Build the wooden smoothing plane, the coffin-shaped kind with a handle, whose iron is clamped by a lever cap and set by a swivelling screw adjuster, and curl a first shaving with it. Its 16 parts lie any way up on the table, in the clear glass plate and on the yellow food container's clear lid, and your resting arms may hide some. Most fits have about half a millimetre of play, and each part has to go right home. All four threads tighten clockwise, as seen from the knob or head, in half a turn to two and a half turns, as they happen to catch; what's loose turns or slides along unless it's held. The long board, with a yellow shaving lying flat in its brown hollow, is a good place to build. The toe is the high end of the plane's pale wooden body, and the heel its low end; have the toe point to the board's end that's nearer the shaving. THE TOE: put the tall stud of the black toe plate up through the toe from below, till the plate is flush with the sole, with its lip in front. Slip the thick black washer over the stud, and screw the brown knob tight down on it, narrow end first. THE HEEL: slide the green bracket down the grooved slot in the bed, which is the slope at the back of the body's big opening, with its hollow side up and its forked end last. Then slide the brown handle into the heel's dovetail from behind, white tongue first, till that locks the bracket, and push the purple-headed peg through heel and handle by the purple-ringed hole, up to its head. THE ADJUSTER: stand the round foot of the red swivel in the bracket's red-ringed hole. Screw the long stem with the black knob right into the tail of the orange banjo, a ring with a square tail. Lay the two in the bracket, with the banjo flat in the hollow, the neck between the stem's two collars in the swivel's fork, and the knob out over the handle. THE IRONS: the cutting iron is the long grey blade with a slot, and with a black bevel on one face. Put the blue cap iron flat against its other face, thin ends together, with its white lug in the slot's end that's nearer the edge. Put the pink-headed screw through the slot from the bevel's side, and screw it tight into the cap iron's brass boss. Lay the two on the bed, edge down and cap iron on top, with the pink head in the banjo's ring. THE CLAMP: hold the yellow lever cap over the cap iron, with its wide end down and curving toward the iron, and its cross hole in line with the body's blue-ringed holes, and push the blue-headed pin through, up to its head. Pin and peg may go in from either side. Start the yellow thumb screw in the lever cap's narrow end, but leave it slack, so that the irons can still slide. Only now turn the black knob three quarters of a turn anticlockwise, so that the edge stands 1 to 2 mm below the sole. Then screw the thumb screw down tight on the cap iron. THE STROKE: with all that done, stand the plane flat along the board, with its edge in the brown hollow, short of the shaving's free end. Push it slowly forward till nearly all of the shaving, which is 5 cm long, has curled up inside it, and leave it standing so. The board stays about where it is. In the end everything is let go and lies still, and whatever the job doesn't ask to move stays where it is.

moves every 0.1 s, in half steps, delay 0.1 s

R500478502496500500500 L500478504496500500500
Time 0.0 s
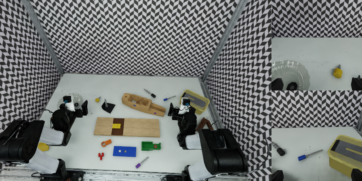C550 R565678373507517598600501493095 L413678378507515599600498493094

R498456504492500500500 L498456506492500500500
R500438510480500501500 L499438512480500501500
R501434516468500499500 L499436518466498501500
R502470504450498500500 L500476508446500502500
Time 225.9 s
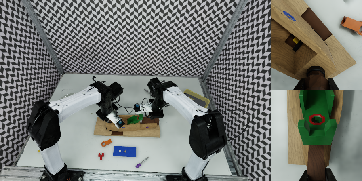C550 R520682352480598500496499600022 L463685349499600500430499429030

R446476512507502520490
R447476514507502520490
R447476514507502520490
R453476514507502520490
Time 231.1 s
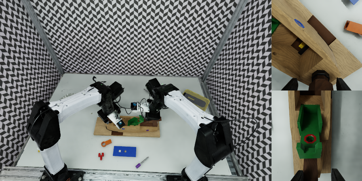C550 R514677350471595508505494600040 L466684349504600499425503434054

R527536485485500483500 L476502505503498512500
R525532487487500483500 L478502503502498510500
R520524489491500486500 L482500501500498508500
R514512491496500492500 L488500499
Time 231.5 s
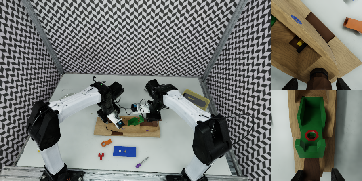C550 R517681349477597503505498600040 L465685350501600501425501434054

R506504494 L492500498
R502502496 L494500500
R502502496
hold
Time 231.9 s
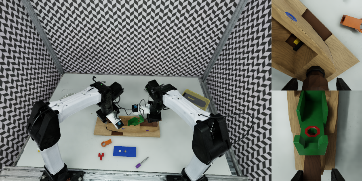C550 R518681349478598503505498600040 L463685350499600501425500434054

hold
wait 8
R500488500
R502480500
R508452500500500502506 L502490500
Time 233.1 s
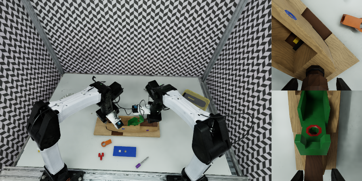C550 R518682348479598501505500600040 L463685350499600500425500434054

R514424501500500504506 L502480498
R534424501497498518500 L506452496
R554440492487496531500 L512426495504496500500
R563466479484494543500 L533432481512482497500
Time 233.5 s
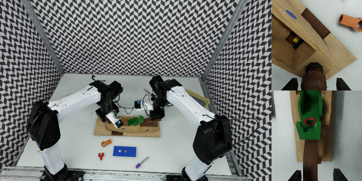C550 R525673350474596501507501600045 L464680350500600501426501433054

R551478478486490549500 L546452460516470499500
R531482477496488554500 L553476442520460499500
R521484477503488558500 L554482444526452495500
R513484483511492558500 L548488452530446489500
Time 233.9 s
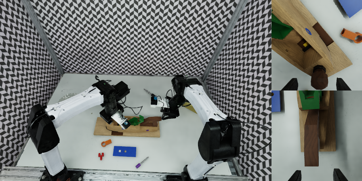C550 R536672348453588496508508599045 L472675341499600507434504425054

R510482490517496557500 L550492460533444483500
R494488494518498549500 L554494464533444477500
R480494503520498541500 L556494463533444473500
R476492507517496527500 L556492463531444467475
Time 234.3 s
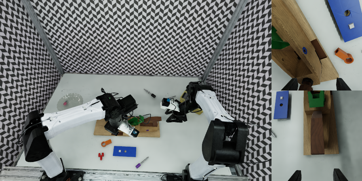C550 R540673346434575501509506599045 L479677331500598518453516413054

R480488511513498519500 L554492464530444463475
R484484509511498512500 L552492464528446459487
R488486507506498510500 L552490462526446455500
R490488502504498508500 L550492462522448451500
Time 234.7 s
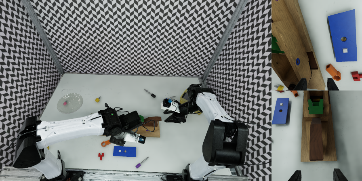C550 R538673347430572503507502600045 L484679322507596528476529407030

R490490500502498506500 L550490460520448447500
R492492500 L548490460516450445500
R494494500 L548488458514452443500
R498496500 L546490458511452441500
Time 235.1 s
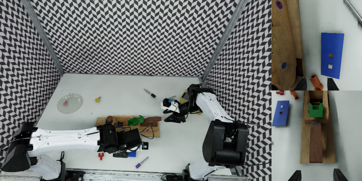C550 R537672347429570504506501600045 L488681312517592535500536407030

L542490458507452440500
L540490458505454440500
L540490456501454438500
L538492456499456436500
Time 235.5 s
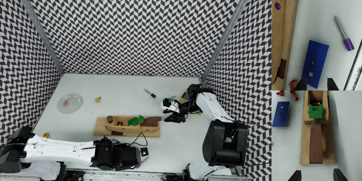C550 R537672347428570504506501600045 L490685302528587540524534409030

L534494456495458436500
L530498457491458434500
L530500457489460434500
L533510467489464436500
